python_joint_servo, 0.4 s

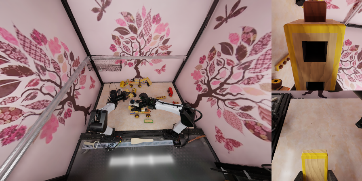R joints 51 95 67 -13 -30 -24, 216 100 170, 1 82 -57, 100 -1 0, 31. L joints -6 85 41 30 52 -85, 370 127 203, 49 -85 -16, 17 -9 98, 31. Camera -140 80 871, 64 -3 -77, -4 -100 0
right.servo_j([0.894, 1.665, 1.163, -0.223, -0.531, -0.417])
right.gripper.move(0.031)
left.servo_j([-0.108, 1.486, 0.714, 0.528, 0.915, -1.482])
left.gripper.move(0.031)

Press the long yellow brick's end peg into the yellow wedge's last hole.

right.servo_j([0.891, 1.662, 1.161, -0.221, -0.527, -0.411])
right.gripper.move(0.000)
left.servo_j([-0.057, 1.379, 0.864, -0.115, 0.805, -0.567])
left.gripper.move(0.000)
